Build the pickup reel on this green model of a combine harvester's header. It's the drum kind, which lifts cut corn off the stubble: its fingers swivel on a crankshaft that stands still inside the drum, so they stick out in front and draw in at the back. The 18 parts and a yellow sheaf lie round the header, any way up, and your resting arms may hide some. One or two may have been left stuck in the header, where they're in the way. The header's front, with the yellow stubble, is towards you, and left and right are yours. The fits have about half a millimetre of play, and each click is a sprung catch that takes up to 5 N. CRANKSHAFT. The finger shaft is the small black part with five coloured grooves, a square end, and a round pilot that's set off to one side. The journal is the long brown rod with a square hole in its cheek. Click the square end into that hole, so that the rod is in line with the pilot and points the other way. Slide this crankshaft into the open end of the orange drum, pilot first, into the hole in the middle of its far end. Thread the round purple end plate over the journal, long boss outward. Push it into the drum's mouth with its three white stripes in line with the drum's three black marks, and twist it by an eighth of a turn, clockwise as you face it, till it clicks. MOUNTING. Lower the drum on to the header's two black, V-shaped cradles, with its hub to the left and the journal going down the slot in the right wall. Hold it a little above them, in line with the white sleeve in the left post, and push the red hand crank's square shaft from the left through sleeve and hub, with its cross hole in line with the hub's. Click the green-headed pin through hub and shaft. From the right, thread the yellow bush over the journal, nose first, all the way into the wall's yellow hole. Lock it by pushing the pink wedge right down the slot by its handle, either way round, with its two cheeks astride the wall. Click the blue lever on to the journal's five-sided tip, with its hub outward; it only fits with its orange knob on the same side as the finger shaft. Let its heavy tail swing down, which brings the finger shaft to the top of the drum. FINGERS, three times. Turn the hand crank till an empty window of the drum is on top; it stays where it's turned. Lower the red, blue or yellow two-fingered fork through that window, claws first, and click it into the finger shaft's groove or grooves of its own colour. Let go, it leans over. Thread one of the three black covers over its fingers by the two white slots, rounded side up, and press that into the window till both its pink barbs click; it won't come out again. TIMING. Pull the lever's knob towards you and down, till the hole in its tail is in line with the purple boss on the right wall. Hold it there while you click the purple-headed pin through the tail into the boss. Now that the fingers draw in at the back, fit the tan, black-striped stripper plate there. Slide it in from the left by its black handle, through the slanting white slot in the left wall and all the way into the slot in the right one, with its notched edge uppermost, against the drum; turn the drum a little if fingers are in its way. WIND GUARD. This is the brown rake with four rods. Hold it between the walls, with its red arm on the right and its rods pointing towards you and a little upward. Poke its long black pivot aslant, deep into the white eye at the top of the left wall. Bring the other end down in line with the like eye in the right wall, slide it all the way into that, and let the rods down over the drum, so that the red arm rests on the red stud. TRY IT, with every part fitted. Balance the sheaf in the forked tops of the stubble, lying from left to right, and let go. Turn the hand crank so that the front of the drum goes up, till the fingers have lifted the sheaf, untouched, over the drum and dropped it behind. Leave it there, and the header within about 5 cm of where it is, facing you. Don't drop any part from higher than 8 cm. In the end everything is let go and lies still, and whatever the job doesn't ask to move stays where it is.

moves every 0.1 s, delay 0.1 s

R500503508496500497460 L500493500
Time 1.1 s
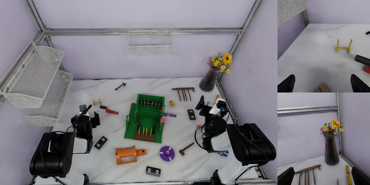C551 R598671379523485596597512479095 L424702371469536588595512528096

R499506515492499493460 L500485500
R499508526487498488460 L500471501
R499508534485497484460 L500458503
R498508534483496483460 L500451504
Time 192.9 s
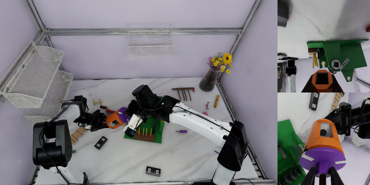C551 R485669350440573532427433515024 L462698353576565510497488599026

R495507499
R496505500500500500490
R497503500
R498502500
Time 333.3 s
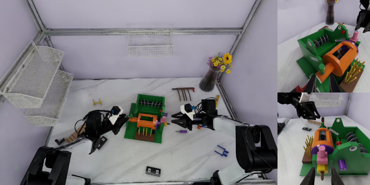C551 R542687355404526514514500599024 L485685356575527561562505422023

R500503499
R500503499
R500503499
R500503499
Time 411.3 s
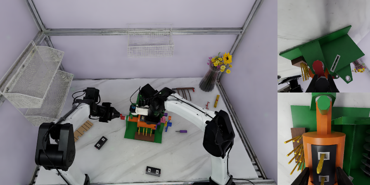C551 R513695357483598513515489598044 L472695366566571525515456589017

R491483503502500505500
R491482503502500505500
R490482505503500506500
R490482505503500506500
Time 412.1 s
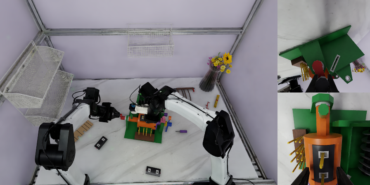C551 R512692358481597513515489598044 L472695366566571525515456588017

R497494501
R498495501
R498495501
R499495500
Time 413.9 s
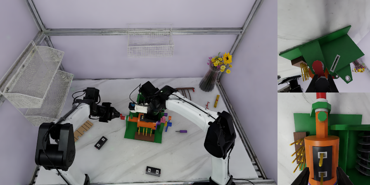C551 R511690358478596516515488598038 L472695366566571525515456588017

R501502500499500499486
R501502500
R501502500
hold
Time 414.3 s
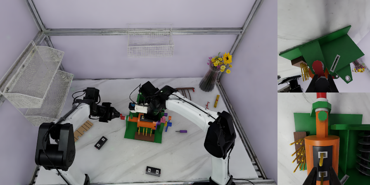C551 R511690358479597515515488598018 L472695366566571525515456588017

R499503502
R497504504
R498507504
R500507503
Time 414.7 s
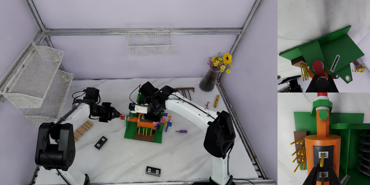C551 R511692358480597514515489598018 L472695366566571525515456588017

R499505503
R498505503
R501509501500500499500
R503513499498500497500
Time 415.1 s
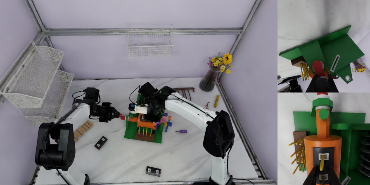C551 R511692358480597514515489598018 L472695366566571525515456588017

R505517497497500496500
R506517497496500495500
R508519496496500495500
R507519496496500495500
R508521495495500494500
R510524494494500493500
R511526493494500492500
R511527492493500492500
R511527493493500492500
R511527493493500492500
R511527493493500492500
R511527493493500492500
R511527492493500492500
R511527493493500492500
R511527493493500492500
R511527493493500492500
R514530492493500490500
R516533491492501489500
R518535490492501488500
R518535490491501488500
R520537489491501487500
R521539488490501487500
R523542488490501486500
R524543487489501485500
R523543487489501485500
R523543486489501485500
R523542486489501485500
R523543486489501485500
R523543487489501485500
R523543487489501485500
R523542486489501485500
R523542486489501485500
R516530490493500490500
R510518494496500495500
R505508497499500499500
R501498501501499502500
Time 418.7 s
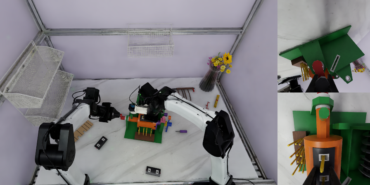C551 R511693358480597514515489598018 L472695366566571525515456588017

R501494500
R502489499
R502482498
R502475498
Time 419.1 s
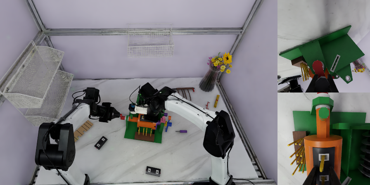C551 R511692357480597514515489598018 L472695366566571525515456588017

R505468499502500502500
R509464499502500503500
R522463499502500504500
R532460500503499506500
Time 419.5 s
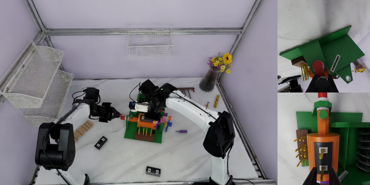C551 R513686357480597513515490598018 L472695366566571525515456589017

R539459502505499507500
R543468504505498508540
R542479504505497507540
R541487507505496507523
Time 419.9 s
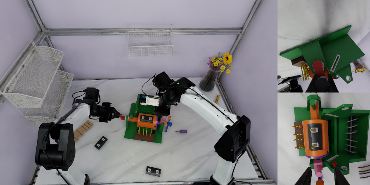C551 R524676359475595517518487597046 L472695366566571525515456589017

R536493516507496507500
R532497523509495508500
R529500527510495508500
R517498520509495507500
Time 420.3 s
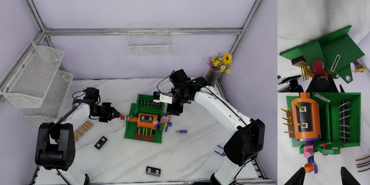C551 R540678365471594520520486597058 L472695366566571525515456589017

R516498521509495506500
R518499524510495506500
R524504527511495506500
R520503522509497505500
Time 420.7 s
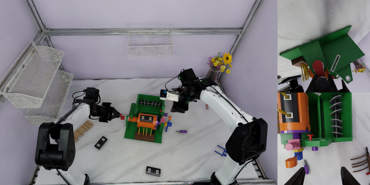C551 R547680372467591524520482596058 L472695366566571525515456589017

R520505521509496504500 L500500502
R521506522510496504500 L500500503
R527511524510496504500 L500500503
R523509519508497504500 L501500503
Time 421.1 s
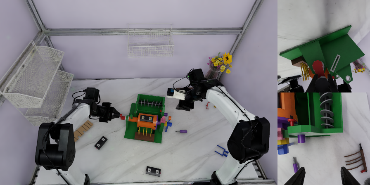C551 R555683377464589529520477595058 L472695366566571525515456588017

R523509519509496503500 L501500505
R524511519510496503500 L501501507
R531515520510496503500 L501501509
R525512517508497502500 L501501508
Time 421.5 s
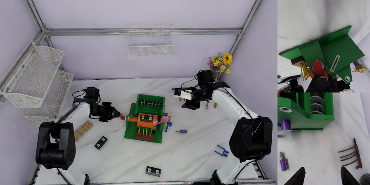C551 R565687382463586535521471593058 L472695366566572524515457589017

R526511516509497502500 L501501509
R526511514510496502500 L501502509
R533514514511496502500 L501503511
R527510512509497501500 L501503509
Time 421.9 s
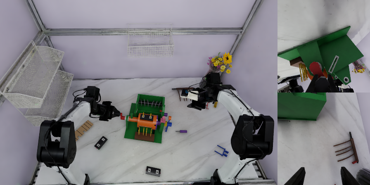C551 R575691386462583540522466591058 L472695368566571524515457589017

R528510511510497500500 L501503509
R529510509511496500500 L501504510
R535513508511497500500 L502505511
R529510507509498500500 L501505510
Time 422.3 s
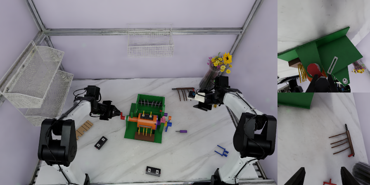C551 R585694388462580546522459589058 L473695369566571523515457589017

R529510506510497499500 L501506509
R529510504511496499500 L501506509
R535513502512497499500 L501507510
R529510502510498499500 L501507509
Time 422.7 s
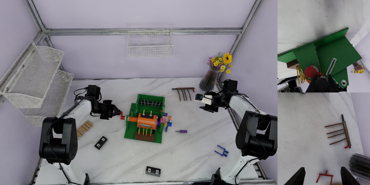C551 R596698389464577552522453585058 L473696371566571524515457589017

R529509501510498498500 L501508508
R530508500512497497500 L501509508
R529509499511497498500 L501509508
R532511496510498497500 L501511507
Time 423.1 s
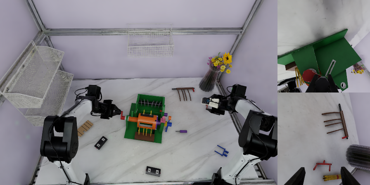C551 R607701388466574558522446581058 L473697372566571524515456588017

R527509497510497497500 L501512507
R518506498509497497500 L501511506
R512508502508497498500 L501513505
R507510505507497499500 L500514504
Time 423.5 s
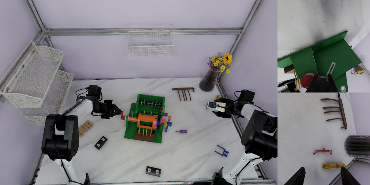C551 R614704387469571563521440578058 L473699373566571524515456588017

R504509506505497499500 L500513503
R502508506504498500500 L500514502
R499506506504498500500 L500515501
R498505506503499500500 L500515501
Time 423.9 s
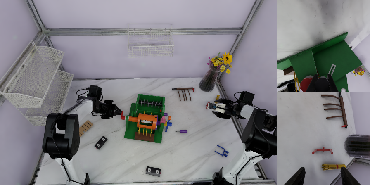C551 R615707388469570564519438576058 L473700374566571524515455588017

R498504504 L500517499
R499504502 L499518498
R498503501 L499518498
R498503501 L499517496
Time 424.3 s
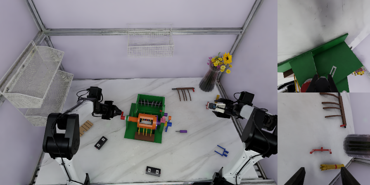C551 R616707389469569565519437575058 L473702374566570525515454588017

R498503500 L499517496
R498503500 L499516495
R498503500 L499514495497499501490
R498502500 L499514496497499501490
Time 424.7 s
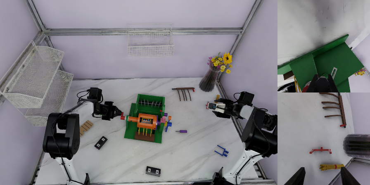C551 R616707389469569566519437575058 L473703374566570526515453587017

R498501500 L499513496497499501490
L499513495497499501490
L499512496497499501490
L499508497
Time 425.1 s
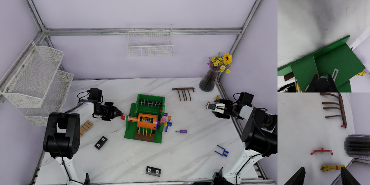C551 R615708389468568566519437575058 L473705373566570525515454588017

L499505498
L500502498
L500502499
L500502499
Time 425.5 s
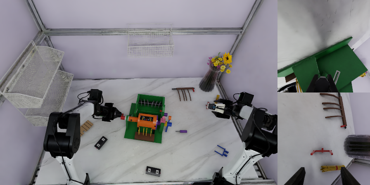C551 R615708389468568566519437575058 L473706373566571525515456588017

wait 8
R495505506 L500500500500500500522
R490510511501500501500 L500499501500500500522
R490514515 L498497500501501500518
R493516515 L497490499
